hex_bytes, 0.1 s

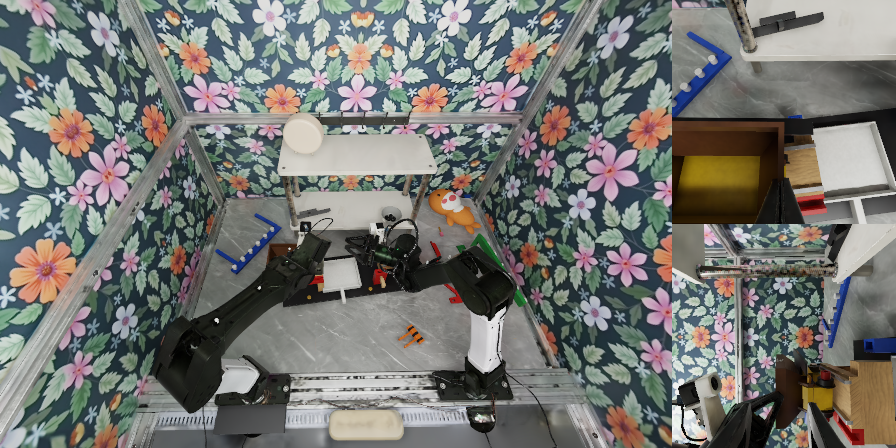R 46 734 509, -94 0 35, 0 100 0, 39. L -87 724 454, -5 71 70, 100 4 2, 4. Camera 908, 0 78 63, 100 0 0

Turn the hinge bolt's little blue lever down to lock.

80080080080080080093C8257EB7F58067FA79AFFF
